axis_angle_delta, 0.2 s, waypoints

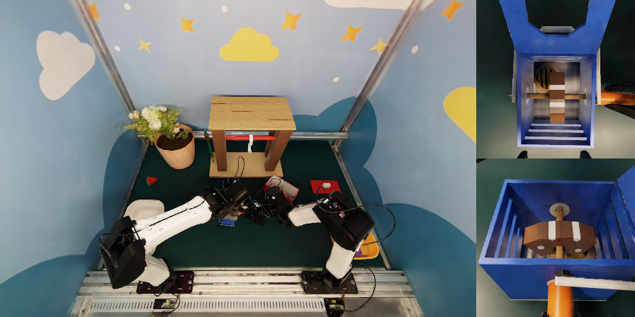R 259 14 51, 12 86 -50, 99 -14 0, 15. L 237 87 139, 40 -5 -91, -14 -99 0, 32. Camera -105 57 884, 64 -2 -77, 0 -100 2

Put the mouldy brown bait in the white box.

right position: 0.0 0.0 0.0; gripper: 0.0
left position: 1.7 -0.6 -3.3; rotation: 0.11 0.95 -0.29 4.7; gripper: 3.2
